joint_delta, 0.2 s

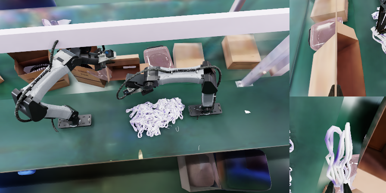R joints 81 106 96 -68 25 -33, 131 -24 180, 45 11 -89, 82 34 46, 13. L joints -38 74 72 -43 28 48, 227 121 284, 20 -76 -62, -95 0 -30, 2. Camera -306 -7 1048, 39 -3 -92, -9 -100 -1

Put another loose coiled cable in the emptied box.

R511577599493625619487 L500500500500500500498
